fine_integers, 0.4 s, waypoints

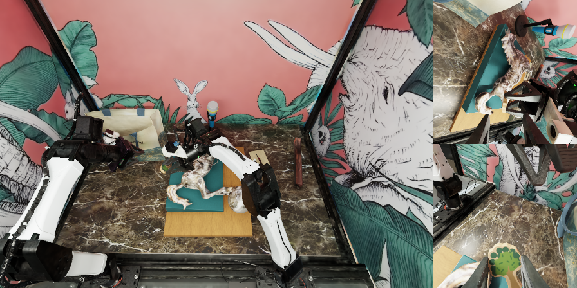R 327 122 213, -36 85 -38, 91 41 8, 34. L 330 214 282, 46 -52 -72, 39 -61 69, 37. Camera -123 -61 900, 64 0 -77, 1 -100 1
32719,12219,21322,-10654,-17534,-8106,3419,33004,21431,28229,22939,7309,3963,3660

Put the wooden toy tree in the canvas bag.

32712,12210,21317,-10660,-17527,-8103,0,30763,17573,25250,23184,5025,3253,3554
